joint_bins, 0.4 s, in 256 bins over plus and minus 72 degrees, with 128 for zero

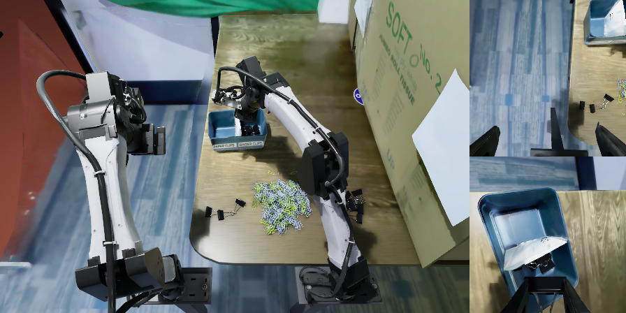R joints 27 133 133 -57 -3 -54, 510 38 179, 46 30 -83, 88 -20 42, 31. L joints 13 76 99 -85 5 11, 267 280 321, 48 3 -88, 3 -100 -2, 92. Camera -149 42 866, 57 2 -82, 0 -100 -2

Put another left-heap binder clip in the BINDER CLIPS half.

123 148 148 123 126 107 44 128 128 128 128 128 128 255
